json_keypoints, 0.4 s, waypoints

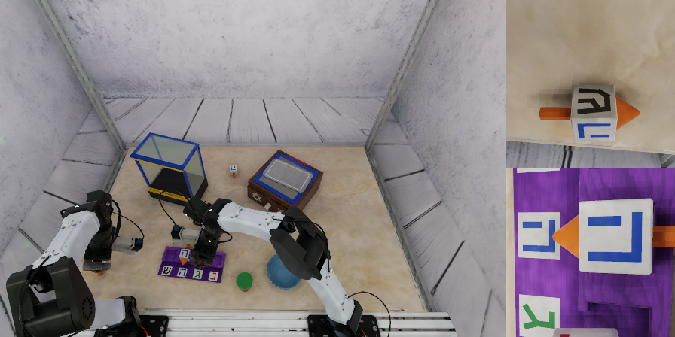R 198 125 45, -19 37 -91, 96 -10 -24, 72. L 184 426 85, -7 36 -93, -98 -19 0, 91. Camera -141 -46 879, 65 0 -76, 0 -100 0
{"right": {"points": [220.8, 80.5, 154.0, 153.9, 129.9, 56.2, 242.2, 120.5, 33.9]}, "left": {"points": [192.9, 382.8, 196.6, 129.6, 416.1, 85.3, 238.9, 436.9, 85.0]}}

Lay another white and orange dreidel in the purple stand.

{"right": {"points": [221.8, 81.6, 148.5, 156.7, 130.9, 50.6, 239.7, 121.6, 28.7]}, "left": {"points": [192.9, 382.8, 196.7, 129.3, 416.1, 85.3, 239.5, 436.9, 85.1]}}
